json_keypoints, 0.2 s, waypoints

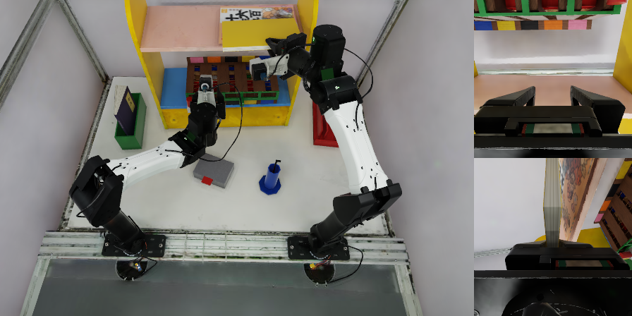R 418 -111 479, 78 60 -17, -18 -4 -98, 11. L 409 59 312, 100 1 -3, -1 100 1, 46. Camera -198 -24 969, 49 -1 -87, 1 -100 1
{"right": {"points": [323.9, -182.5, 499.8, 420.6, -109.9, 494.4, 414.8, -111.2, 463.6]}, "left": {"points": [289.3, 57.9, 316.4, 409.0, 91.7, 312.6, 409.4, 25.5, 311.9]}}

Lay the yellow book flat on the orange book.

{"right": {"points": [323.1, -183.3, 501.8, 418.8, -111.0, 492.0, 415.3, -111.8, 472.3]}, "left": {"points": [289.3, 58.0, 316.3, 409.1, 91.6, 312.6, 409.3, 25.2, 311.9]}}
